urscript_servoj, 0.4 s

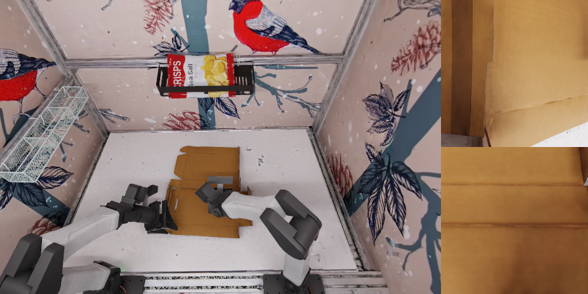R joints 50 102 57 -20 29 46, 279 -61 15, 61 -3 -79, -5 -100 0, 41. L joints -19 74 32 -22 31 -29, 179 130 44, 18 -62 -77, -1 -78 63, 54. Camera -127 -76 887, 65 1 -76, 0 -100 -2
servoj([0.8681, 1.7878, 0.9990, -0.3416, 0.5021, 0.8018]) # right
rq_move(113) # right
servoj([-0.3276, 1.2875, 0.5560, -0.3868, 0.5492, -0.5139]) # left
rq_move(70) # left

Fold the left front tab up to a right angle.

servoj([0.8601, 1.7873, 0.9712, -0.3363, 0.5107, 0.8094]) # right
rq_move(111) # right
servoj([-0.3258, 1.2677, 0.5893, -0.3920, 0.5569, -0.5182]) # left
